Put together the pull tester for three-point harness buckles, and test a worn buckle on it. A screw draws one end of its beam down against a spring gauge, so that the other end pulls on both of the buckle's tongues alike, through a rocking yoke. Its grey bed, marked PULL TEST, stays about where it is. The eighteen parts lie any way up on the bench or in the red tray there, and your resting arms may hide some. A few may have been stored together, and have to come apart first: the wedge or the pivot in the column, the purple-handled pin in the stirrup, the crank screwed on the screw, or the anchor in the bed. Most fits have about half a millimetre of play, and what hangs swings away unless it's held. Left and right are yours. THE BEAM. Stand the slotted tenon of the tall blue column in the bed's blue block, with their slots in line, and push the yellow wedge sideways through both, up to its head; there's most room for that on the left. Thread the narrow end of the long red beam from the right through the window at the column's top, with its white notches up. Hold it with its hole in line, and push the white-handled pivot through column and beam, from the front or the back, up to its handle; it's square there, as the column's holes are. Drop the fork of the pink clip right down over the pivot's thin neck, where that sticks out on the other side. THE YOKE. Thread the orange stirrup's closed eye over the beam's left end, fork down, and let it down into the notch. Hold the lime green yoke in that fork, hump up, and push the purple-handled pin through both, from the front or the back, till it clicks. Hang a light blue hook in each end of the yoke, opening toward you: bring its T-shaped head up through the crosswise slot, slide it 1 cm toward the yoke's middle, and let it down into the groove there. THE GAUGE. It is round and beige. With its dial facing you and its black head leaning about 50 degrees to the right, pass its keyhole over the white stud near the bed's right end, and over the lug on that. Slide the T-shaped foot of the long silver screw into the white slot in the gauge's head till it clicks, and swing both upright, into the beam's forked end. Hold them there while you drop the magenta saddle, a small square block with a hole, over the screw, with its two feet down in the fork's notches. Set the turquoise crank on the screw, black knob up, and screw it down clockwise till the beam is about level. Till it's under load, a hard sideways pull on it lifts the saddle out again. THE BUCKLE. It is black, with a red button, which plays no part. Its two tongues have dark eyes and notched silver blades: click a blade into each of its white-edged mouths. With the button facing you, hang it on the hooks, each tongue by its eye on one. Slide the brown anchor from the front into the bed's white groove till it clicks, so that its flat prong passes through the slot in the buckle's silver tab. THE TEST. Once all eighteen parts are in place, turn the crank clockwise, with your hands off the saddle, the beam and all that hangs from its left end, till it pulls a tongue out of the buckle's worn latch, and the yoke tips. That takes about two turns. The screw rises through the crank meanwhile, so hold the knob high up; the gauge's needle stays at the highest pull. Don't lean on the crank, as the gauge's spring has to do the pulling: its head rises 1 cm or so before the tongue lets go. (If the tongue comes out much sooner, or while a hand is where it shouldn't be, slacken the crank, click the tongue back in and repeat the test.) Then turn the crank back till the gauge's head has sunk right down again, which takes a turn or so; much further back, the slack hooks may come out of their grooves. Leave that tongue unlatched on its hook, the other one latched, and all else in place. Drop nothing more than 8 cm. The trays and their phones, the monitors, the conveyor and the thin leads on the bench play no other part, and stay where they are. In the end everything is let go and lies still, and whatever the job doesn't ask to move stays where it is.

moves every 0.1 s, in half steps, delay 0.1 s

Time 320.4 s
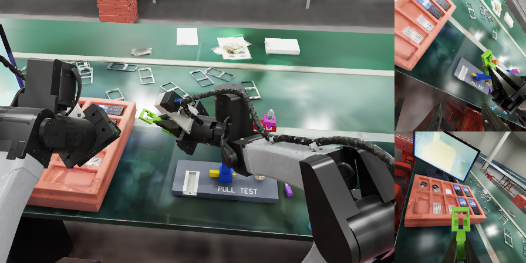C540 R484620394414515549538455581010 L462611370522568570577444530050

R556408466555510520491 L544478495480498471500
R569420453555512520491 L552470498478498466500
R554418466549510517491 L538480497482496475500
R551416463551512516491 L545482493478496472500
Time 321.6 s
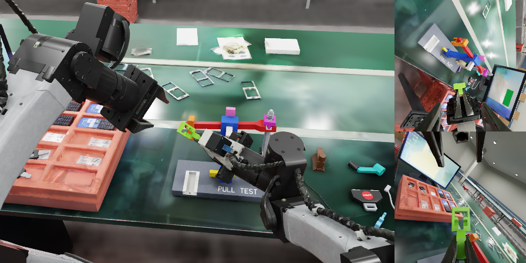C540 R504617377420493559550439561010 L486601376547573550554432550050

R510444501526506508491 L527496488486504495500
R510444501524506508491 L525500488488504497500
R512446501524508508491 L519498489490502497500
R510450501520506505491 L515496491490502497500
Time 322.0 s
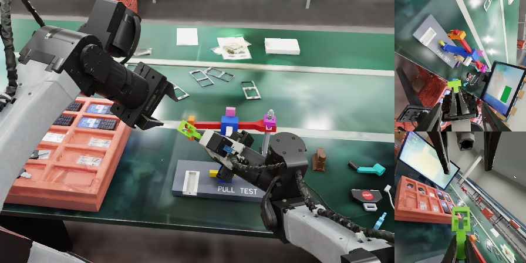C540 R504616377420491559551437559010 L491601376550574546554433550050

R508456499518506505491 L513496493490502497500
R506466500514504505491 L513496493490502497500
R504474504510504505491 L511498489492502497500
R504484504504502502491 L505498484492502499500
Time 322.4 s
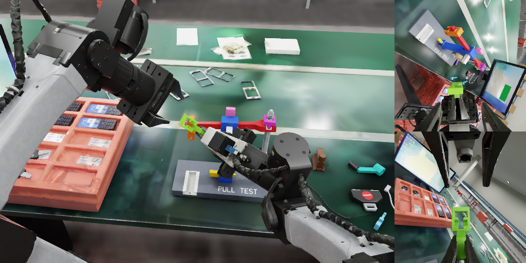C540 R505611377421485559553434553010 L494600377551574544554433551050

R502492504 L501498486494502500500
R500498504 L499498488
R500502502 L497500486494500500500
R500506502 L497500486494500500500
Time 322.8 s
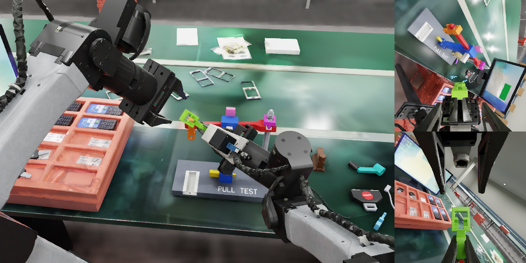C540 R505609377422483560554433552010 L494600377551574544554433551050

R500506502 L497500486494500500500
R500506502 L497500488
R498506502 L499500492
R498506500 L498500494
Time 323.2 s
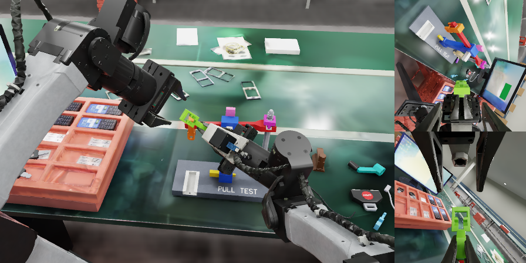C540 R505610377422484560554434552010 L494600375551575542554434552050

R498504500
hold
hold
hold
